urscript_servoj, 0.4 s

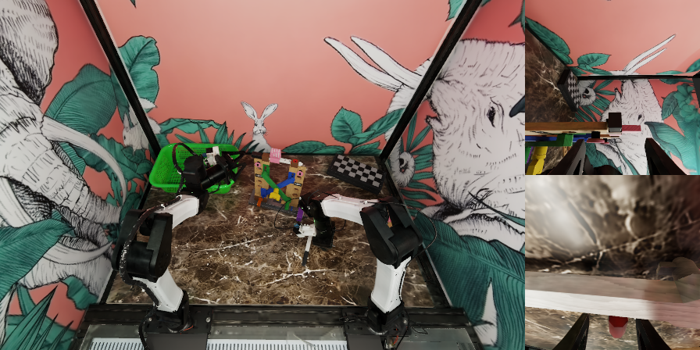R joints 30 111 66 -58 10 -40, 258 -196 14, -11 -26 -96, 94 -35 -1, 43. L joints -8 97 55 43 43 -90, 454 124 276, 63 -78 1, -1 0 100, 55. Camera -122 54 879, 64 0 -77, 1 -100 1
servoj([0.5160, 1.9332, 1.1542, -1.0114, 0.1744, -0.6991]) # right
rq_move(138) # right
servoj([-0.1381, 1.7000, 0.9676, 0.7444, 0.7438, -1.5642]) # left
rq_move(105) # left

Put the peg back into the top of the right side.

servoj([0.5122, 1.9372, 1.1508, -0.9945, 0.1906, -0.6909]) # right
rq_move(137) # right
rq_move(103) # left
